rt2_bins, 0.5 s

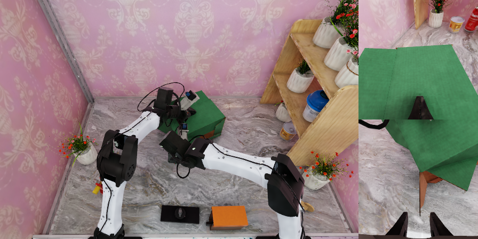R 317 74 136, 57 17 -80, 5 -98 -17, 31. L 511 5 157, 38 -80 -46, -91 -42 -3, 0. Camera -117 69 891, 62 0 -78, 0 -100 0

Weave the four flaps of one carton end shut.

0 134 129 121 128 128 128 168 128 128 128 129 128 128 255
